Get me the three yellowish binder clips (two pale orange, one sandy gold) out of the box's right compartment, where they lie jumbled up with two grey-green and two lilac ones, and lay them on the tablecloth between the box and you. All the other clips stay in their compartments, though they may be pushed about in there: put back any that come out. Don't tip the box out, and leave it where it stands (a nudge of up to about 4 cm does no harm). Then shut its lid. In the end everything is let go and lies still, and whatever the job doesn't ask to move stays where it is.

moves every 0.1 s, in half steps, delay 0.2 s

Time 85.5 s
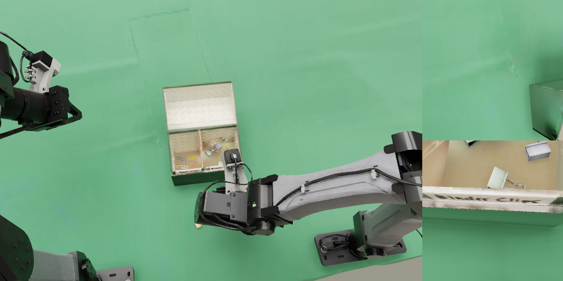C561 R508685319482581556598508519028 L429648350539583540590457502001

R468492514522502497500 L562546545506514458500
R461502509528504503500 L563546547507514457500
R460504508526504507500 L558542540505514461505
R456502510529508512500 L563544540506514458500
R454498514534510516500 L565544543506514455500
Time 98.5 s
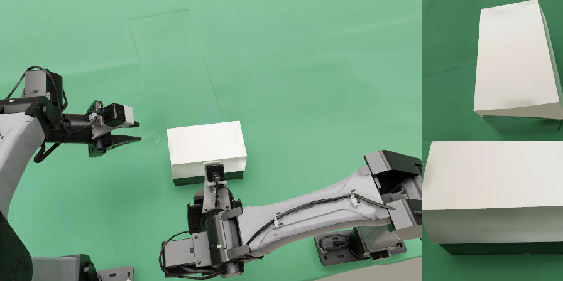C561 R497663312483557581599510514028 L460650340581553526515523404029

R530472473467500486500 L476458489494500487500
R531470474468500488500 L486464490499502488500
R533478478469500487500 L499468488503504491500
R532478479471500488500 L499470496506504491500
R528478484474500491500 L497472502507502493500
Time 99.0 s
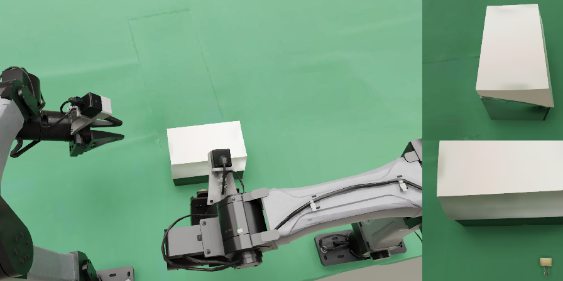C561 R499653307481572567598514513028 L453647338583551523519513403029

R526482488477500491500 L498472504508502494500
R523488492480500492500 L499474503509502496500
R521492491482500491500 L499474503509502496500
R519490492484500491500 L501474504509502496500
R517490493486500493500 L501474504509502496500
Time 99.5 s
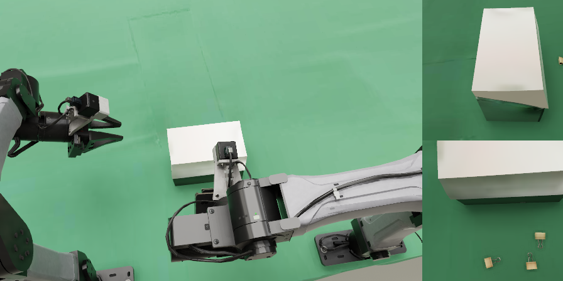C561 R501648303480580557598516512028 L453647337584550522519511402029

R517492496487500492500 L501474504509502496500
R517494496488500493500 L501474504509502496500
R515494497488500493500 L501474504509502496500
R513498498491500494500 L499478503509502496500
R513500501494500494500 L500486500505500497500
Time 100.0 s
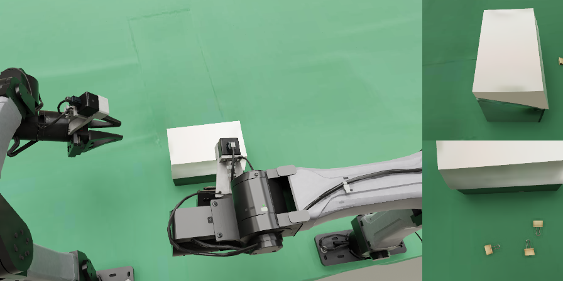C561 R502645301481584551598516511028 L453646338584550522519512403029

R511502502496500493500 L500494500
R509502503496500493500 L500496500
R509504503496500493500
R508504504497500495500
R508504504497500495500
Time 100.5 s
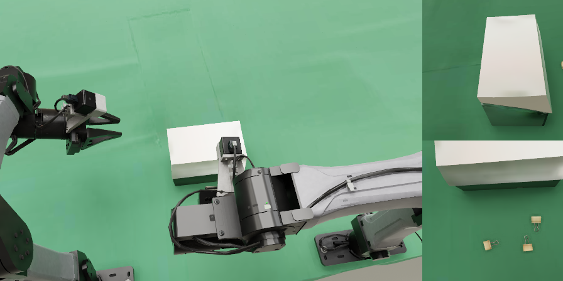C561 R502645301481585550598516510028 L453644338585548523519514403029

R508504504497500495500
R508504504497500495500
R508504504497500495500
R508504504497500495500
R508504502
R506502498
R504502499
hold
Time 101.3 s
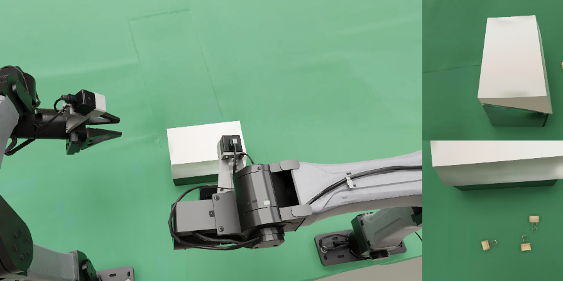C561 R503645302482585549598515510028 L453644338585548523519515403029

hold
hold
hold
hold
hold
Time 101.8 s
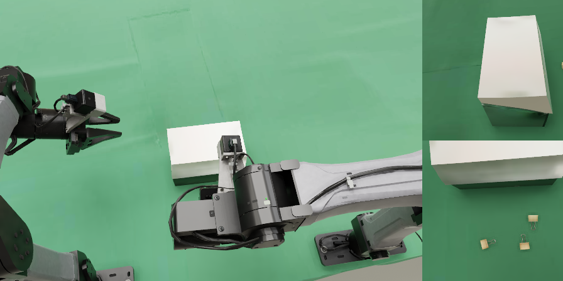C561 R503645302482586548598515510028 L453644338585548524519515403029

hold
hold
hold
hold
hold
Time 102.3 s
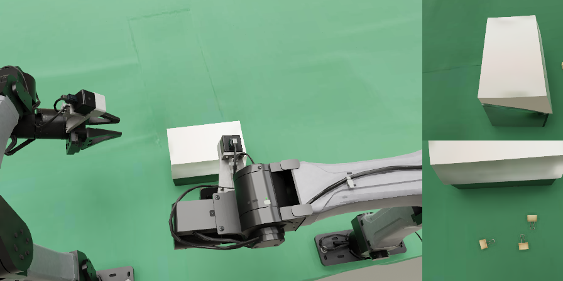C561 R503645302483586548598514510028 L453644338585548524519515403029

hold
hold
hold
hold
hold
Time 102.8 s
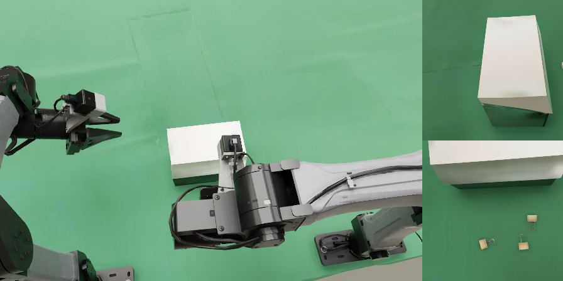C561 R503645302483586548598514510028 L453644338585548524519515403029

done
